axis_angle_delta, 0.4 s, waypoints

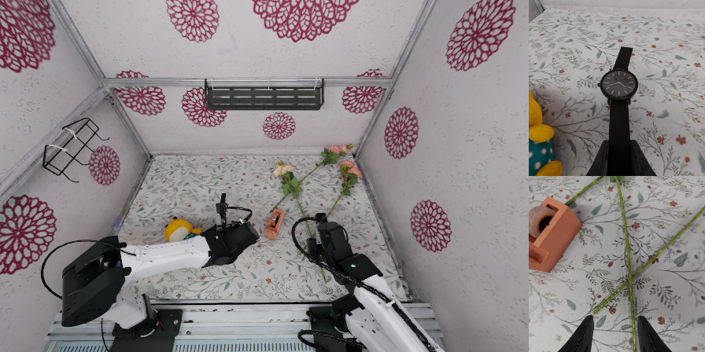R 217 -240 96, 60 12 -79, 11 -99 -6, 40. L 290 83 108, 81 21 -55, 23 -97 -3, 18. Camera -61 -60 797, 64 -1 -77, -1 -100 0

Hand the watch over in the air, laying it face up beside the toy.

right position: -0.5 -2.2 -0.2; rotation: -0.48 -0.81 0.34 6.0; gripper: 4.0
left position: 0.6 1.9 -2.0; rotation: -0.07 0.02 1.00 16.0; gripper: 0.0
